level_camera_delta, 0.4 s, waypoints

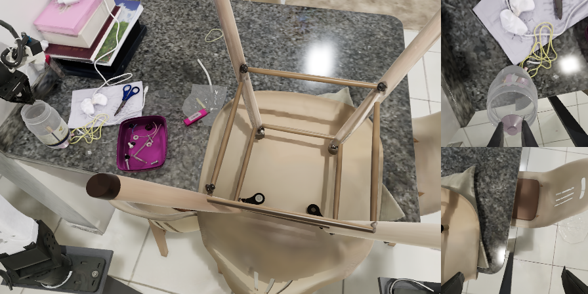R 471 392 320, 3 87 50, 100 1 -9, 92. L -485 532 488, 7 98 19, 88 3 -48, 15. Camera 707, -4 84 54, 100 5 0

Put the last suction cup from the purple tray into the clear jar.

R500500500500500500500 L503518498497502496494
